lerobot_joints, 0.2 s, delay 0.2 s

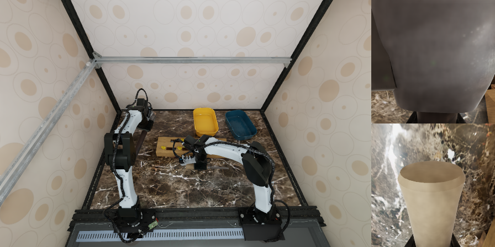R joints 50 116 85 -60 1 -38, 243 -21 54, 0 -1 -100, 100 -4 0, 31. L joints -2 119 102 -54 -4 15, 477 304 115, 32 6 -95, -24 -96 -14, 33. Camera -127 72 886, 64 -2 -77, -2 -100 1
{"right_j1.pos": 49.8, "right_j2.pos": 115.7, "right_j3.pos": 84.9, "right_j4.pos": -60.0, "right_j5.pos": 0.6, "right_j6.pos": -38.0, "right_grip.pos": 34, "left_j1.pos": -1.8, "left_j2.pos": 119.0, "left_j3.pos": 101.8, "left_j4.pos": -54.3, "left_j5.pos": -4.1, "left_j6.pos": 14.7, "left_grip.pos": 35}

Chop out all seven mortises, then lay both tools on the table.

{"right_j1.pos": 49.8, "right_j2.pos": 115.7, "right_j3.pos": 84.9, "right_j4.pos": -60.0, "right_j5.pos": 0.6, "right_j6.pos": -38.0, "right_grip.pos": 0, "left_j1.pos": -0.5, "left_j2.pos": 123.4, "left_j3.pos": 102.6, "left_j4.pos": -59.9, "left_j5.pos": -4.8, "left_j6.pos": 13.7, "left_grip.pos": 0}
